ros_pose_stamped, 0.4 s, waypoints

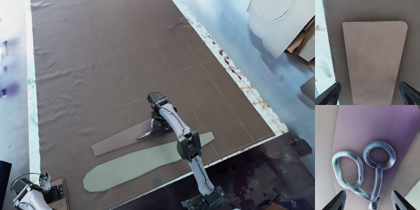R 482 -152 68, 2 1 -100, -99 -17 -2, 69. L 301 500 52, 5 10 -99, 6 -99 -10, 91. Camera 68 22 1063, 47 -18 -86, -36 -93 0
right_pose: {position: {x: 0.4824, y: -0.1517, z: 0.0682}, orientation: {x: -0.764, y: 0.645, z: -0.005, w: 0.009}}
right_gripper: {position: 0.0693}
left_pose: {position: {x: 0.3006, y: 0.5004, z: 0.0524}, orientation: {x: -0.998, y: -0.031, z: -0.025, w: 0.049}}
left_gripper: {position: 0.0913}

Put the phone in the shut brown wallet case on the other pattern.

right_pose: {position: {x: 0.4822, y: -0.1517, z: 0.0681}, orientation: {x: -0.764, y: 0.645, z: -0.005, w: 0.009}}
right_gripper: {position: 0.0696}
left_pose: {position: {x: 0.2952, y: 0.4952, z: 0.0179}, orientation: {x: -0.999, y: -0.028, z: 0.009, w: 0.022}}
left_gripper: {position: 0.0920}
